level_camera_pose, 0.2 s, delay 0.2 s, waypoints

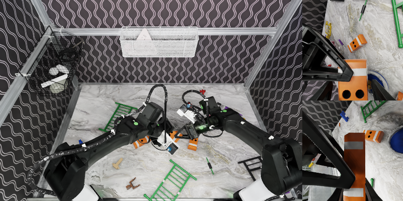R 114 718 387, -85 51 -8, 35 69 63, 28. L 85 712 388, 69 69 20, -57 70 -44, 63. Camera 891, -1 78 63, 100 1 0
R529679347415551492535569563028 L521678347569569520443570456063

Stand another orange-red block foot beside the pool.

R529680347415552492536569563018 L521679349569569523445570455064
